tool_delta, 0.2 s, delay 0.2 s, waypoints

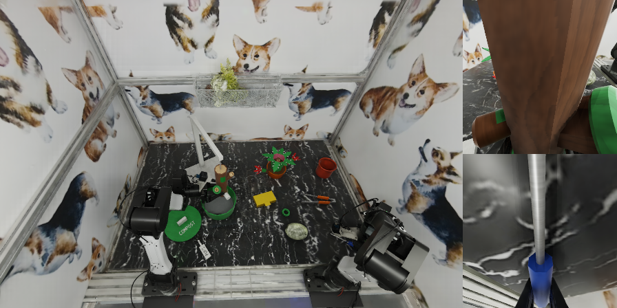R 524 876 252, 17 98 -11, 50 1 87, 15. L -53 762 468, 99 7 14, 14 -2 -99, 51. Camera 893, -1 75 66, 100 1 0

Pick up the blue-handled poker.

R513504475499500509494 L500500500500500501491
